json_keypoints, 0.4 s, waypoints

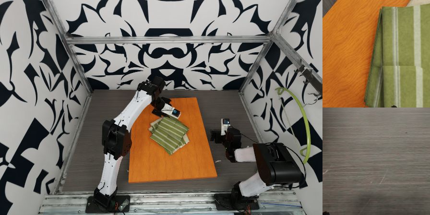R 368 -304 45, 85 -2 -52, -1 -100 2, 93. L 393 6 185, 4 -52 -85, -76 53 -36, 24. Camera -125 68 897, 62 -2 -78, -2 -100 1
{"right": {"points": [265.3, -301.5, 108.0, 368.2, -247.6, 44.1, 367.0, -360.2, 46.5]}, "left": {"points": [388.4, 69.0, 287.3, 376.1, 17.8, 177.3, 409.5, -5.6, 193.2]}}

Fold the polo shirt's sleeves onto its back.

{"left": {"points": [386.5, 64.4, 259.6, 373.7, 12.5, 150.0, 407.0, -10.9, 165.8]}}
